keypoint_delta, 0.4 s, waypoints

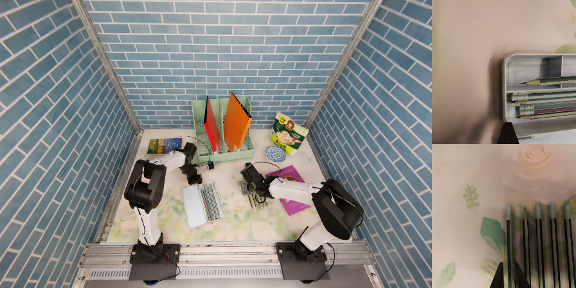R 172 842 417, -10 87 48, 98 2 18, 10. L -74 845 440, 39 92 -5, 31 -18 -93, 0. Camera 885, 1 77 64, 100 -1 0

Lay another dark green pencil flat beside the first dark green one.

R361490454469475522458480526 L499509499496502496496502496
